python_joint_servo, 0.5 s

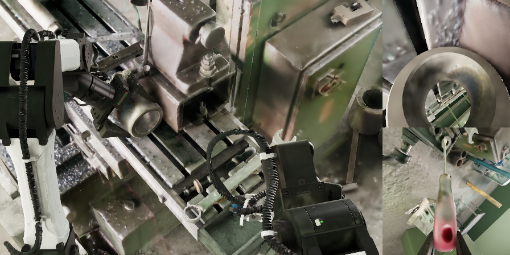R joints 42 68 69 -64 31 -72, 254 -115 243, 63 -12 -77, 76 33 57, 26. L joints 32 120 77 -49 45 -30, 374 322 50, 36 -61 -70, 76 -25 60, 94. Camera -111 -102 891, 50 30 -81, 51 -86 0
right.servo_j([0.733, 1.194, 1.199, -1.112, 0.533, -1.255])
right.gripper.move(0.026)
left.servo_j([0.554, 2.088, 1.347, -0.858, 0.788, -0.516])
left.gripper.move(0.094)

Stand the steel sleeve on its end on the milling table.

right.servo_j([0.733, 1.194, 1.199, -1.112, 0.529, -1.255])
right.gripper.move(0.000)
left.servo_j([0.553, 2.117, 1.373, -0.813, 0.783, -0.519])
